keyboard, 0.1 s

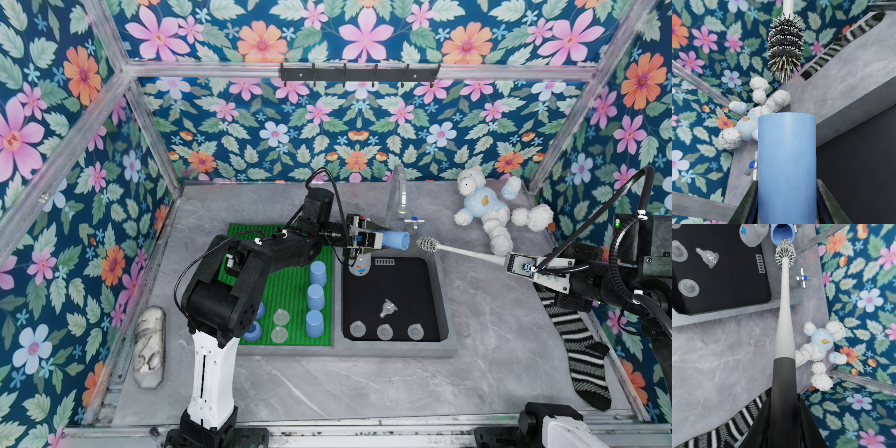R 357 538 345, -22 72 66, 20 -63 75, 19. L 122 686 521, 97 23 7, -10 64 -76, 38. Camera 856, 1 77 63, 100 -1 0

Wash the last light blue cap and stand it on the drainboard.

R> f5 w1 j1 x19 L> x10
